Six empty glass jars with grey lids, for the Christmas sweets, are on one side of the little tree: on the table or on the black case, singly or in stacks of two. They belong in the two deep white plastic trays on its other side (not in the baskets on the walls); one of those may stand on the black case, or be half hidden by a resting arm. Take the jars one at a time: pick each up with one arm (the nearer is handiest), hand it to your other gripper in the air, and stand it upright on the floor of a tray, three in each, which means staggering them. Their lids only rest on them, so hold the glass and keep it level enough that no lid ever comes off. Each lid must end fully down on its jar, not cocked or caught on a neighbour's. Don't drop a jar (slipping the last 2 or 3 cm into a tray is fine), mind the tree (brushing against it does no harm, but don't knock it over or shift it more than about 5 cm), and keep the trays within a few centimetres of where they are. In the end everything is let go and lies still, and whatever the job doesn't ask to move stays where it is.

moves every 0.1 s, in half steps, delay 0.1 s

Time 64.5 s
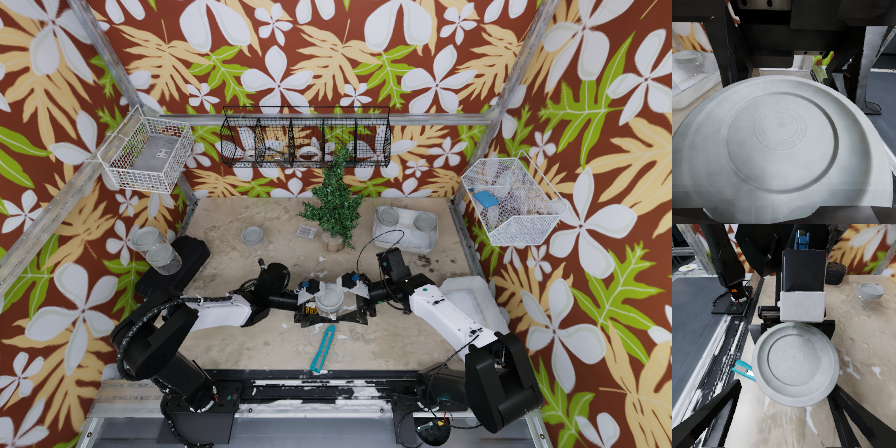C551 R502686330412548498499502600088 L497698333593536500501497400075

R482516520502506496500 L500496500
R485516518501506497500
R485516518501506497500
R484516516502506496500
R489514516503506498500
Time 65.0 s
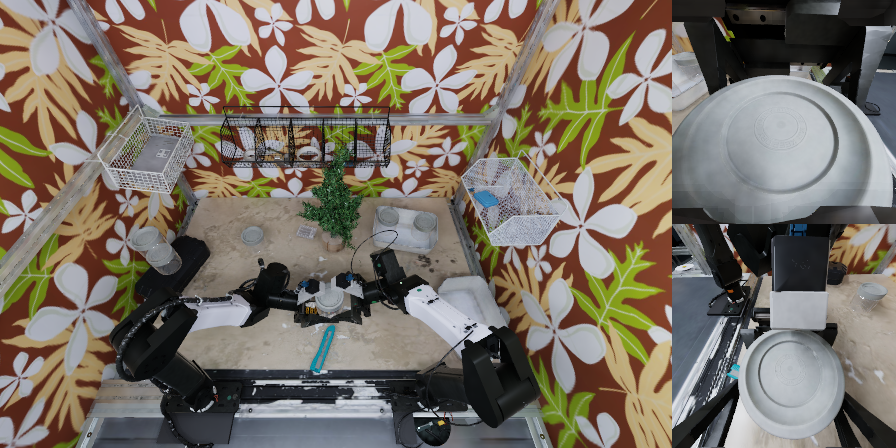C551 R499688331412548498499502600088 L497697333594535500501498400075

R493512516503506498500
R497510515501506497500
R497508515501506497500
R497508515501506497500
R497508515502506496500
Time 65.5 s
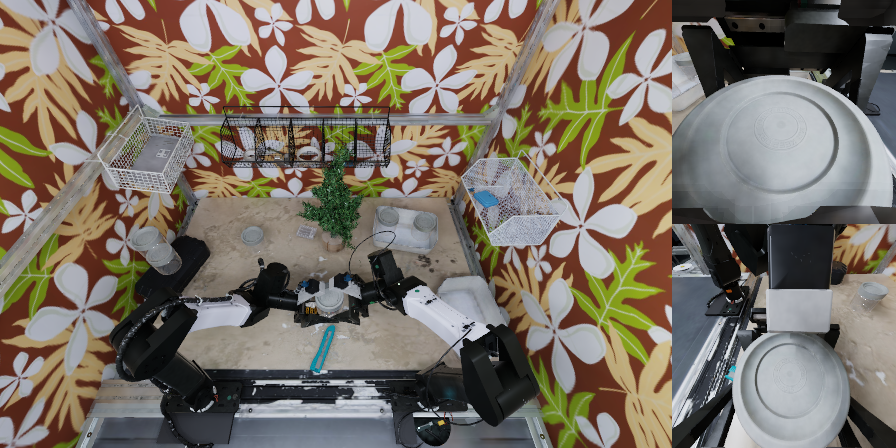C551 R498689331412548499499502600088 L497697333594535500501498400075

R497508515503506498500
R500508516503506498500
R500508516503506498500
R500506516503504498500
R500506516502504496500
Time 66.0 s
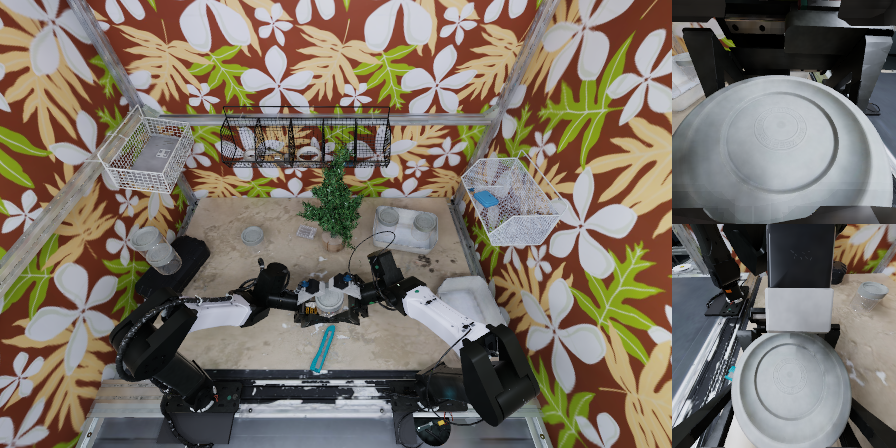C551 R498689331412548499500502600088 L497697333594535500501498400075

R500506516502504496500
R500506516502506496500
R500506516502506496471
R500504516503504498472
R501504509499502498483
R501504509499502498483
R501504509499502498483 L499502503501498502517
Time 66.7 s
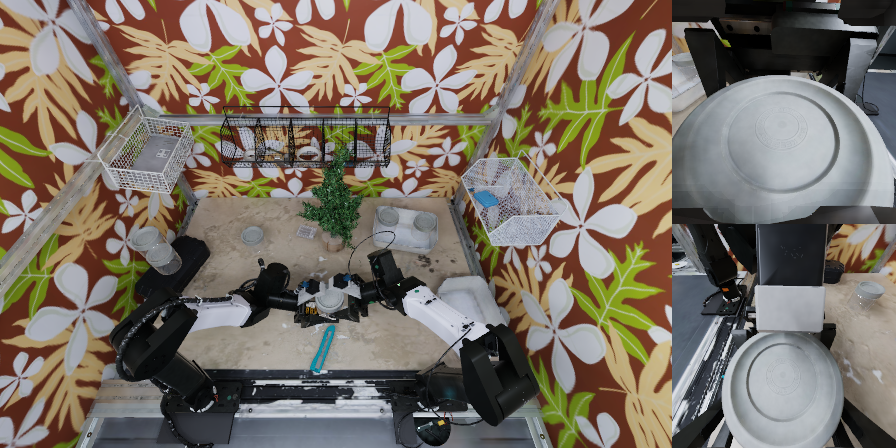C551 R498689332413549500501501600078 L498697332594535499500498400075

R501504509 L499502503501498502517
R501504509 L498502501501498502513
R500500512
R515496514 L475506496
R531490514 L453510495
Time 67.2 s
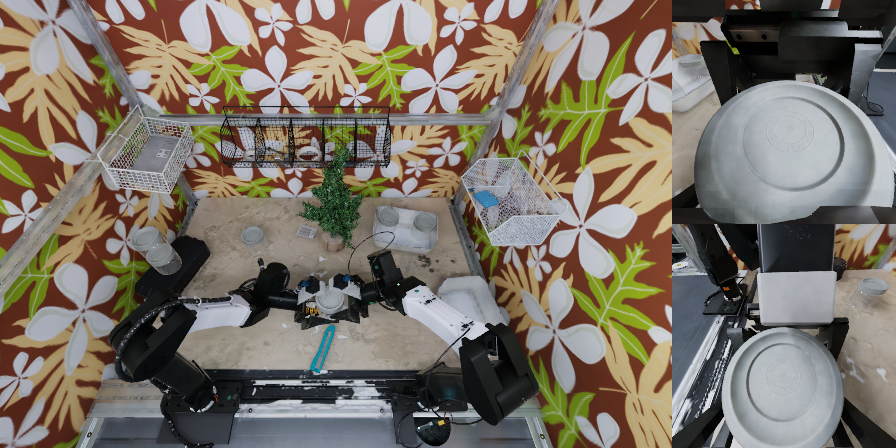C551 R498690331413550499501502600078 L498697333594535502502500400090

R547486521504510502490 L427514494497498502500
R556480525504516502490 L409522491493492504500
R551474535507526505490 L405520484489484504500
R542478540505532504490 L407516480488476503500
R539488547502538503490 L409508484488470503500
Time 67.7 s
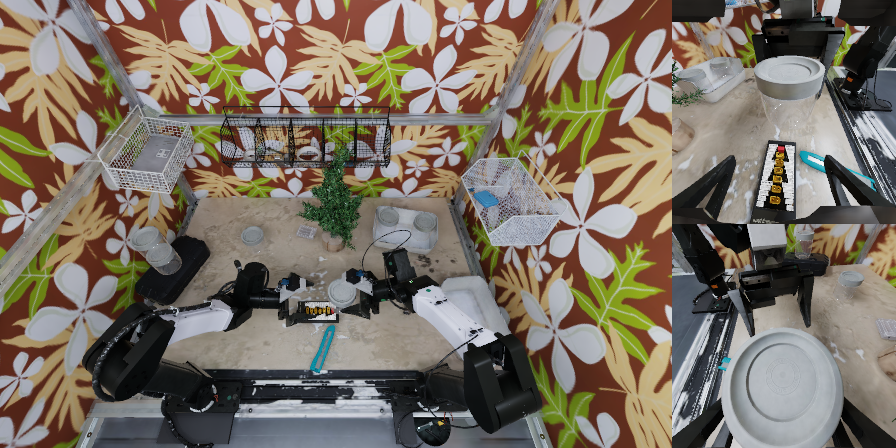C551 R507689335414550509511502599078 L483694337593533513513504401091

R540490560503544501490 L409510491485464502500
R543490570504548500490 L407514496481460504500
R544488576507552500490 L406520497479456503500
R546488579507552500490 L407526496476456502500
R549486580509554499490 L407528496474456503500
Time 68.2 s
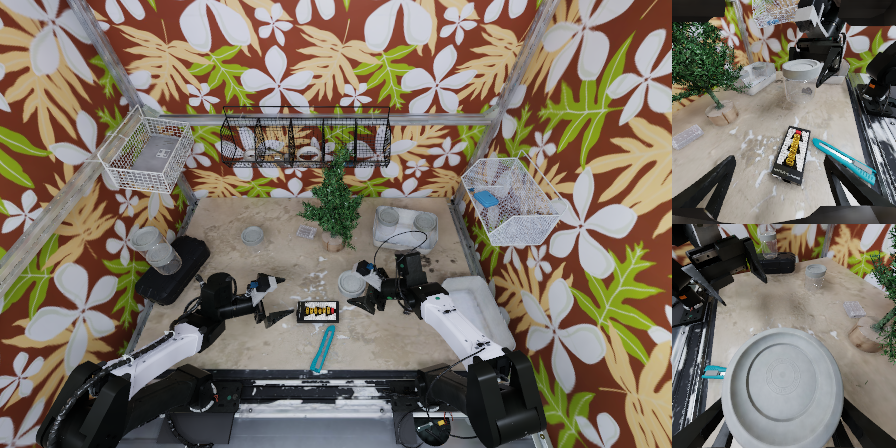C551 R514689343418551528534504594078 L465688338588528539538509408091

R551482584509554499490 L408532498471456503500
R553480583511556498490 L407534496471456503500
R557480585512556500490 L408540493470456501500
R559480586512556500490 L410544492469456499500
R563480588512558500490 L413544493470456497500
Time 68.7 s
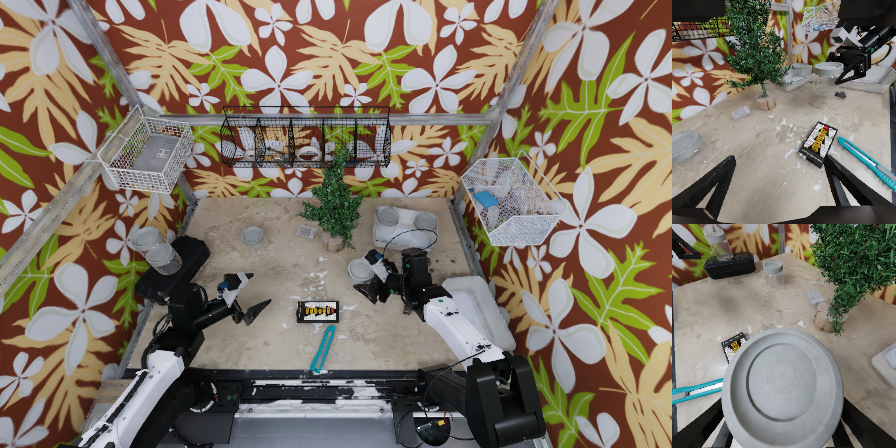C551 R522689353430553549559504580078 L446682341572526565565510424091

R564480590512558500490 L414542495469458495500
R566480589511558498490 L414542495470458492500
R569478590511558498490 L415534497473458493500
R571470590513558499490 L419522496479460492500
R571458593516558500490 L420514498481460491500
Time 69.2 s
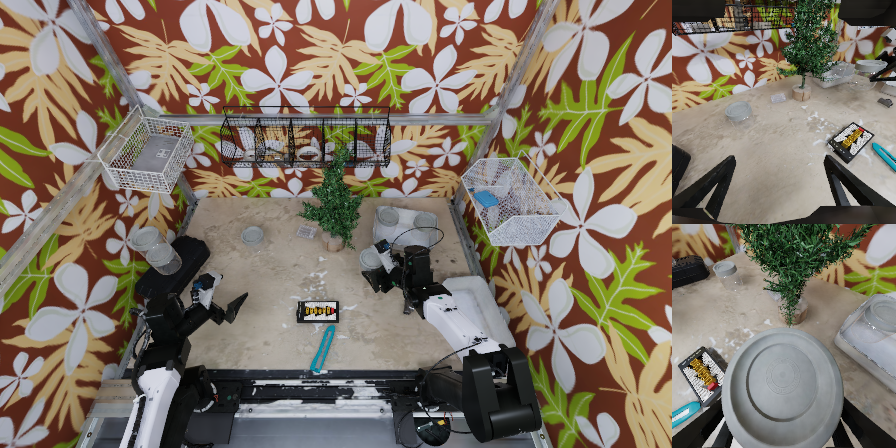C551 R530692363448556565580504560078 L427682342548529583586506449091

R572446595519560501490 L418504502485458490500
R572438595521560500490 L419500504488458491500
R575438593521560500490 L419498504489458490500
R575440588521560500490 L416498503490458492500
R576440586520560498490 L412496505490456492500
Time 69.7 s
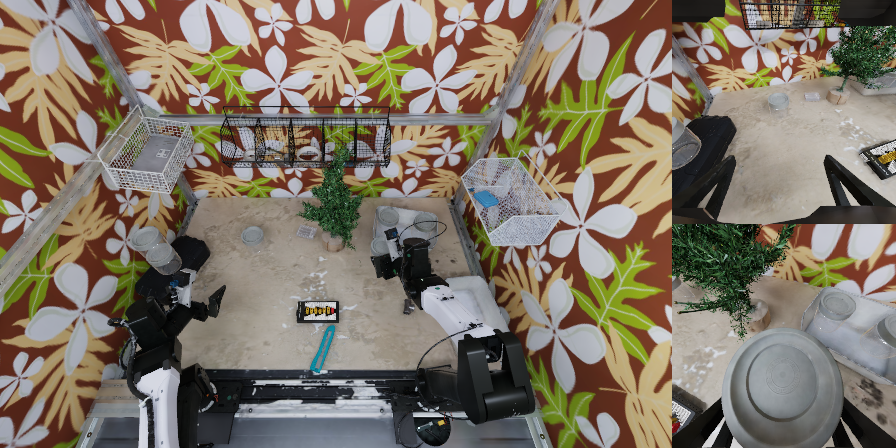C551 R540691375470557577594502535078 L409680344522529593597504476091

R576438583520560498490 L412498508491456489500
R578434582520560498490 L410500509491456489500
R578436577518560499490 L407496511494454490500
R579440572516562500490 L405488512496454493500
R579444567515562498490 L403484513500452496500
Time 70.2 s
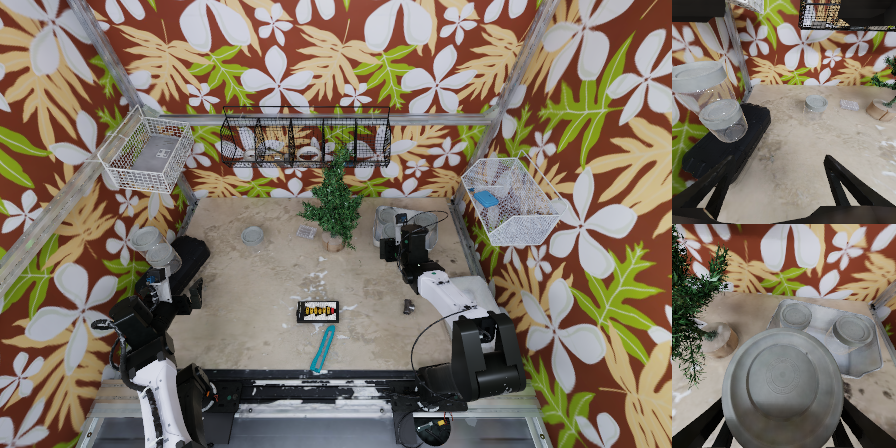C551 R549686386495555583600499507078 L392678345495532595600501505091

R576466562513554499490 L400482512500452496500
R571484558513546499490 L404484510500452496500
R557490546513536499490 L425486507501462497500
R549488541515528498490 L441492514502472496500
R540476541521520500490 L452496521502480496500
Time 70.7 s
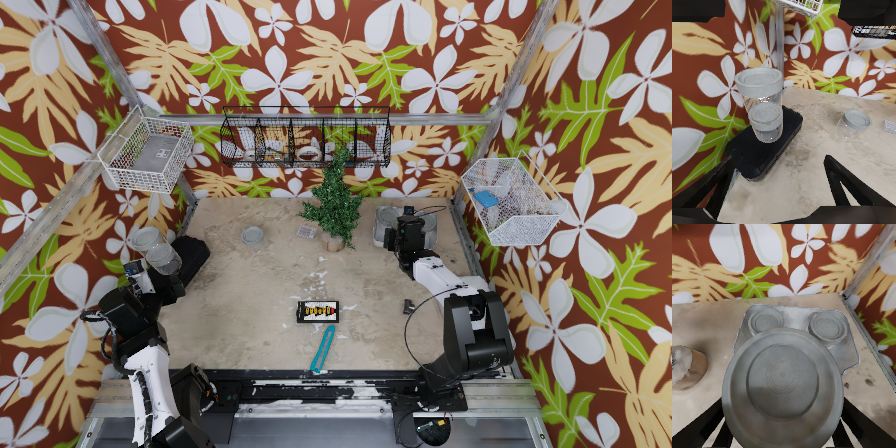C551 R557690393513558580599497486078 L377675347471532590595501530091

R537470543522516499490 L458498527501484497500
R536472542522516499490 L465498527501488497500
R531474537522514499490 L475494524502492499500
R528474537522512499490 L484496523
R528474532520512498490 L490496522
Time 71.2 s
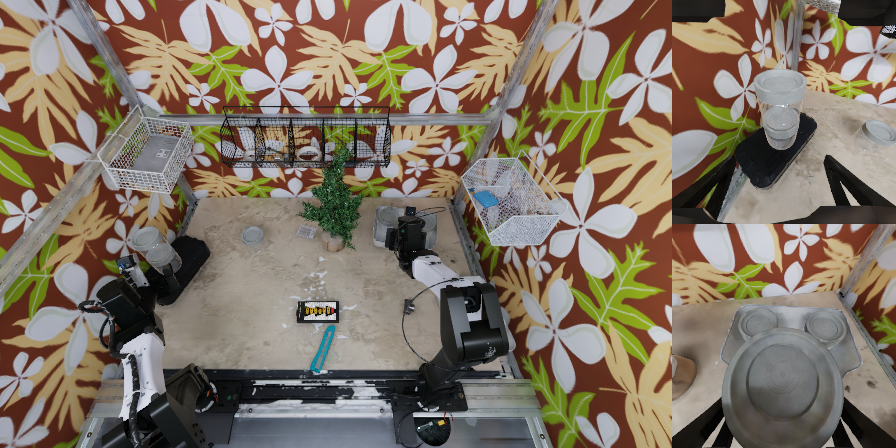C551 R559692396515557581599497483078 L370676351463534587592500539091

R529480529517512497490 L493498523
R528484528515512498490 L493502523
R527484526515512498490 L494502522
R526478524515510498490 L496502516
R525474523517510497490 L497502511
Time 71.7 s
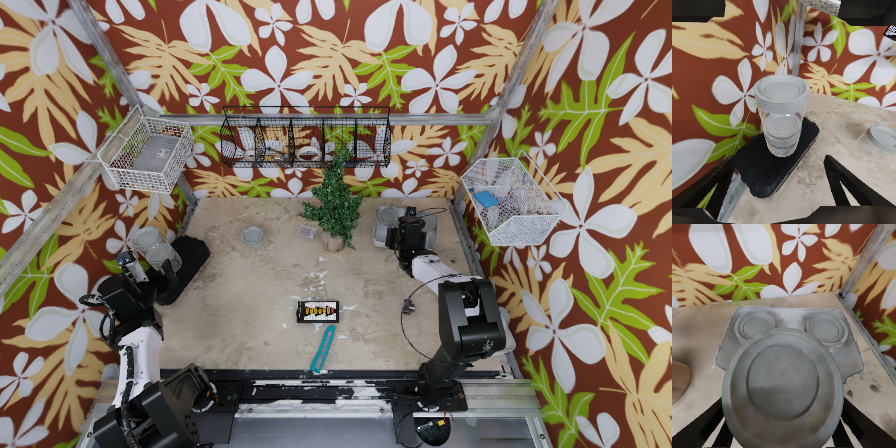C551 R560694398516556581598498482078 L368675354463533587592501539091

R524472521517510497490 L500502507
R524474521515510498490 L500504507
R523476519515510498490 L500506507
R523476519515510498490 L500506507
R523476519515510498490 L501506506
R522478517512510497490 L501506506
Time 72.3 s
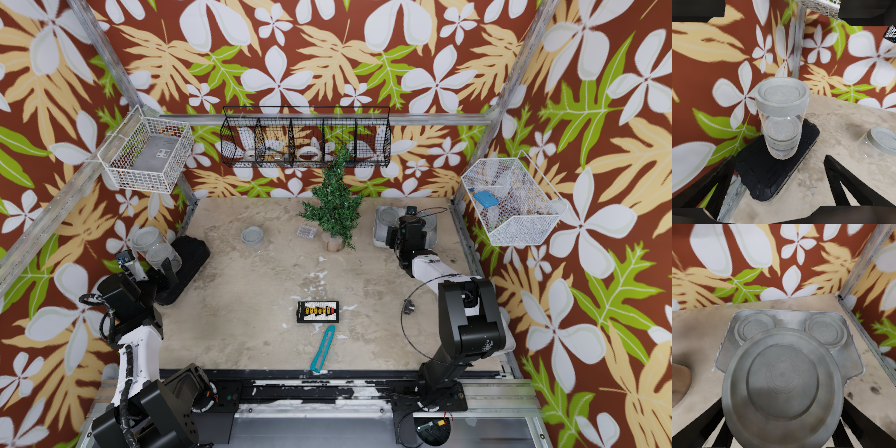C551 R560693399516555582598498482078 L368675354462532587592501539091

R523478516512510497490 L501506506
R523480516512510497490 L501506506
R523480516512510497490 L501506506
R523480516512510497490 L501506506
R523480516512510497490 L502506503
R523480516512510497490 L501504502
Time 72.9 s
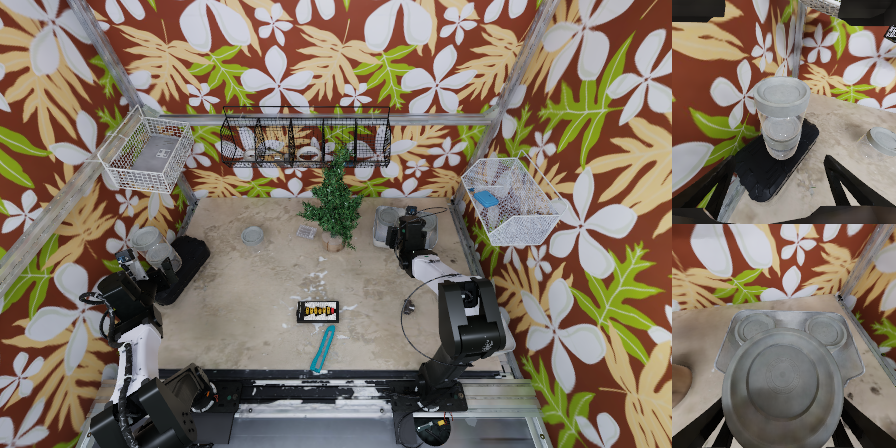C551 R560693399516555582598498482078 L368675355463533587592500539091

R521480516512510497490
R514482513510508497490
R507486508506504499490
R506488506
R503490505
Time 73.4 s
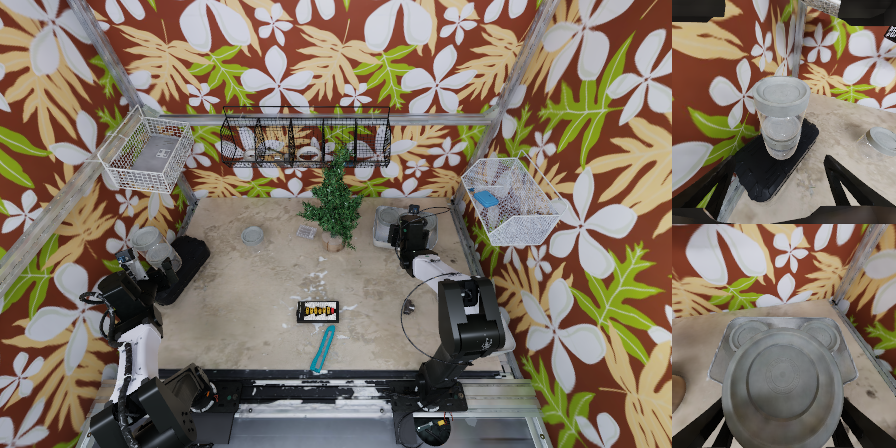C551 R563692400519552583598498478078 L368675355463533587592499539091

R503490505
R503490505
R503490505
R503490505
R503490505
R503490505
R502492503
R500492504
R500492504
R499494503
R499494503
R499494503
R499494503
R499494503
R499494503
R499494503
R499496503
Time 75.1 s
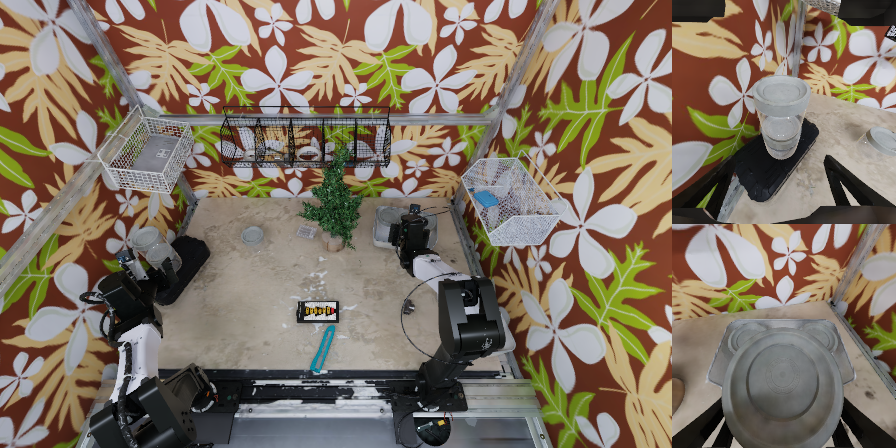C551 R563691401520551584597498478078 L368675355463533587592499539091

hold
hold
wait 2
R502516511 L493506516
R506532522 L487512533
R510550536 L479520552
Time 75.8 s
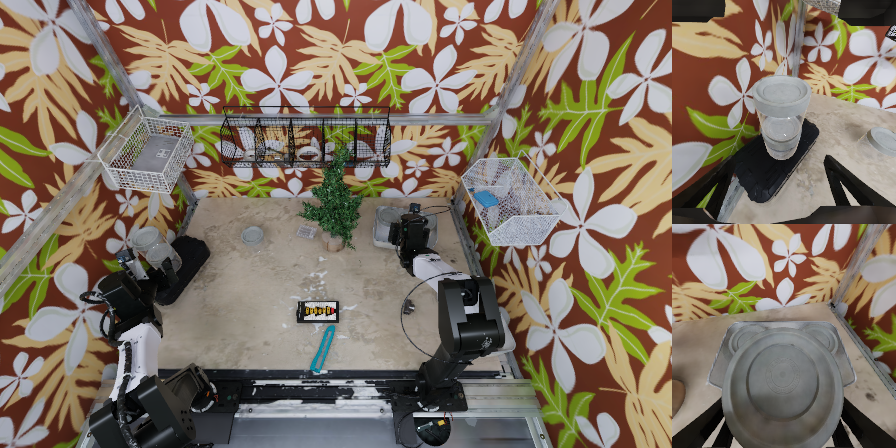C551 R563691402520550584597498478078 L367676356463534587592499539091

R511558542 L478516562
R506538534 L482502545506498503500
R498530524505494501490 L481490543510498506500
R494524517507494500490 L482488541510498506500
R493528516505494501490 L482496541506500503500
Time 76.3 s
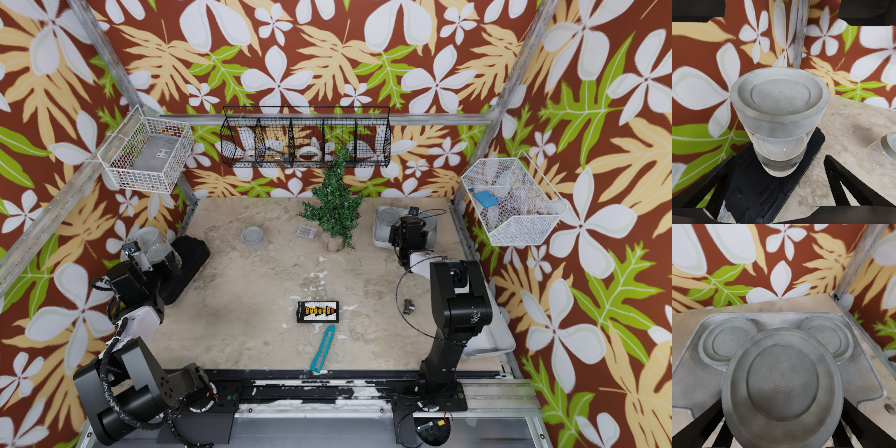C551 R566702407522552583597497476078 L363682365464536586592498539091

R492538507503494501490 L485502534
R493536500 L488500528
R494532497 L494498525
R495534491 L496500521
R494538490497494502490 L495500519
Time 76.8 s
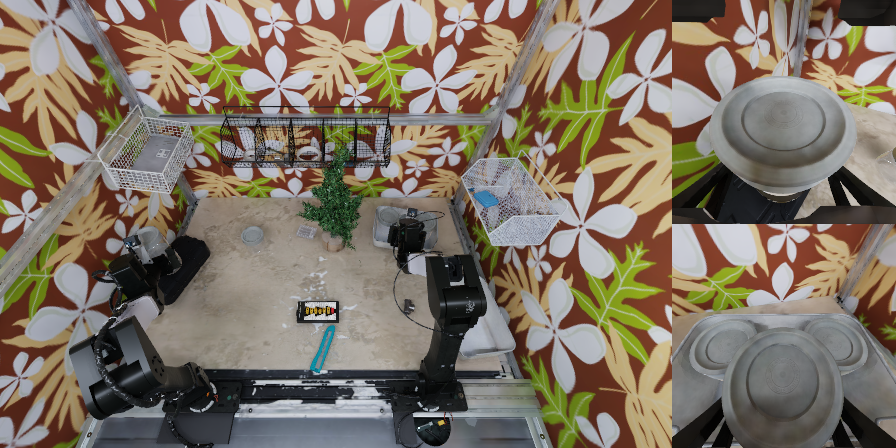C551 R566705410522548585597498476078 L361683371464534587592498539091

R495542487494494501490 L494502517
R492542486494494501490 L494504517
R492540486494496501490 L497504515
R494534485494496501490 L499504510
R494528485494496501490 L501500506
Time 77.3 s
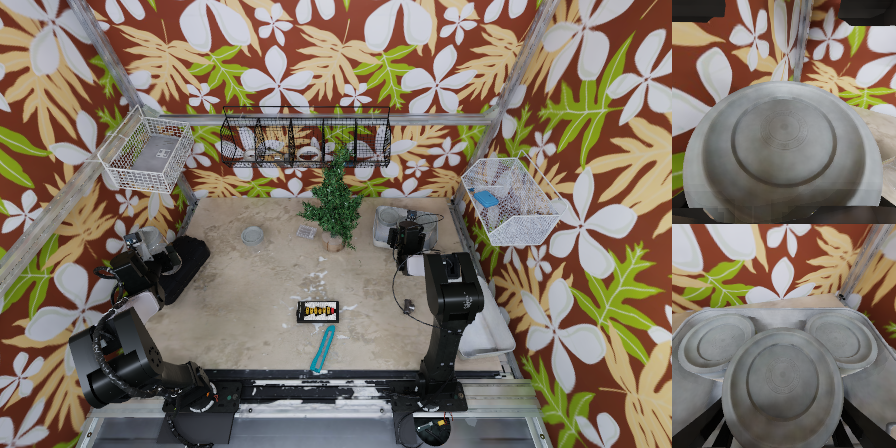C551 R566709411522548585597498476078 L359684374464534587592498539091

R494524485494496501490 L502500503
R494524485494496501490
R493526483494496501490 L502502503
R494524485494496501490 L502502503
R494526485494496501490 L502502503
R493526483494496501490 L504502502
R493526483494496501490 L504502502
R493526483494496501490 L504504502
R493526483494496501490 L502504503
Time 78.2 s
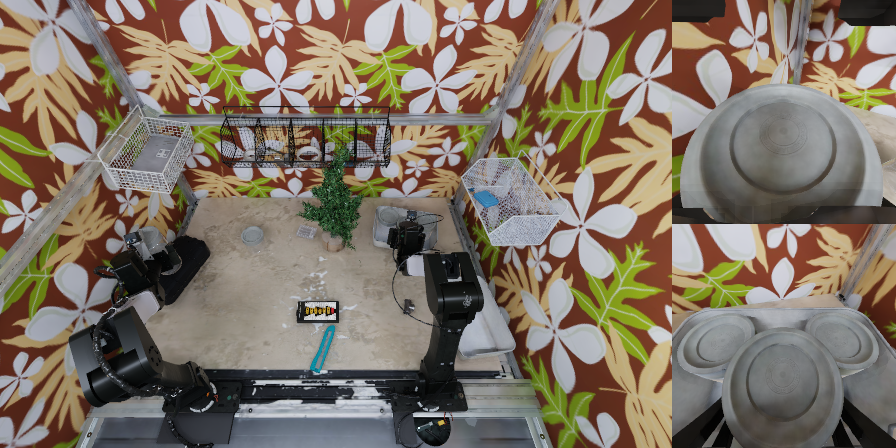C551 R566709411522548585597499476078 L359683375463533587592499539091

R493526483494496501490 L501504502
R493526483494496501490 L503504501
R493526483492496502490 L503504501
R493528483492496502490 L503504501
R493528483491496501490 L503504501
R493526483491496501490 L503504501
R493528483491496501490 L503504501
R491528480492496502490 L501504502
R489530477492496502490
R489534477492496502490
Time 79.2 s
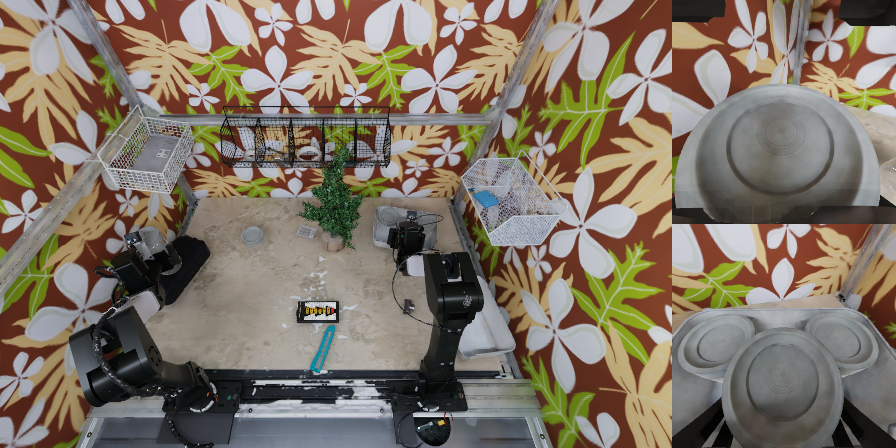C551 R566709411522547585597499476078 L359683375464533587592499539091

R489534477494496501490
R490528483494496501490
R491526484494496501490
R491524484494496501490
R491524484494496501490
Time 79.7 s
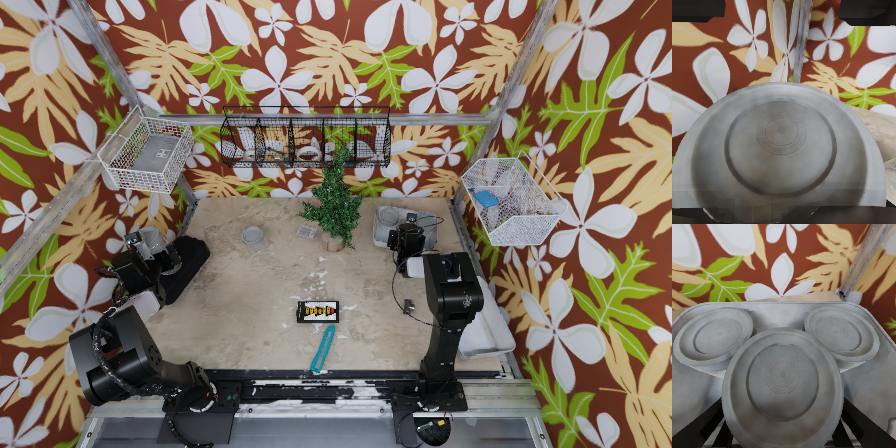C551 R566710409522548585597498476078 L359684375464533587592499539091

R491524484494496501490
R491524484494496501490
R491524484494496501490
R492522486494496501490
R493514492
R494508497
R494508497
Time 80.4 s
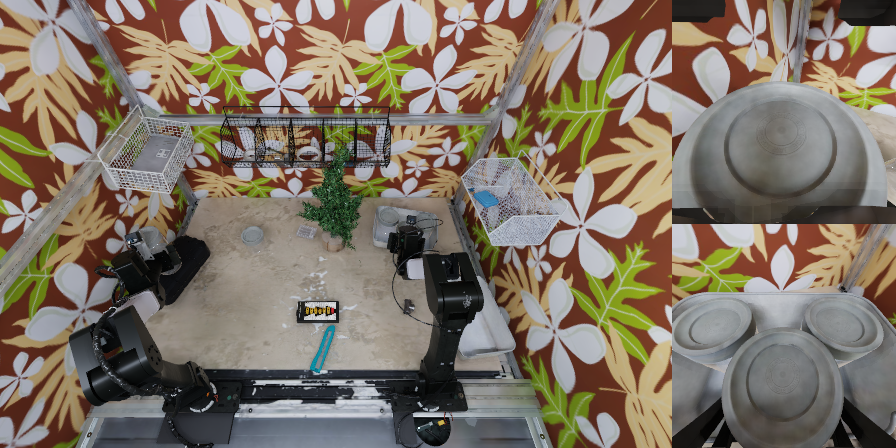C551 R566712408521550584597498477078 L359684375464533587592499539091

R495508499
R496508498
R496506498
R495506496
R495506496
R495506496
R496506498
R496506498
R496506498
R495506496498498501514 L500498500500500500470
R495506496498498501512 L500498500500500500470
R496506498498498501510 L500498500500500500484
R496506498 L500498500500500500487
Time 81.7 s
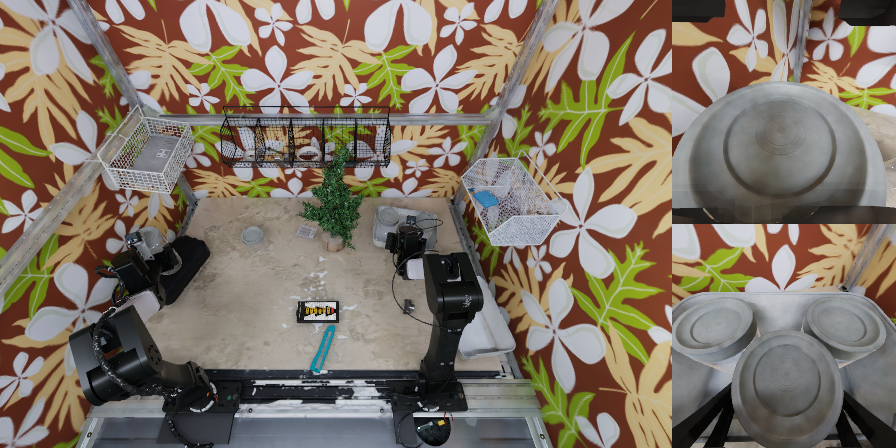C551 R566712408520549585597499477089 L359684375464533587592499539075

R497506495 L500498500500500500487
R497506495 L500498500500500500487
R496496481 L503476498
R493486469 L506454499500502500490
R490468455 L533454490501514502490
R485454446 L561460478502524503490
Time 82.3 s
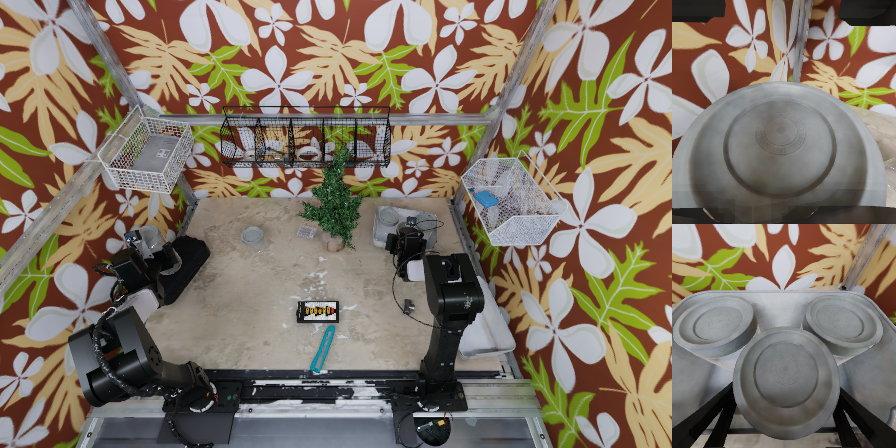C551 R565712406520549585597499478089 L359682375464534587592498539075

R480440447499498498500 L585484471501536502490
R483436447499496498500 L601512466496542500490
R483452443497486499500 L605532466492546498490
R483468438495474499500 L607534465492548498490
R476480435492464498500 L607528465496548500490
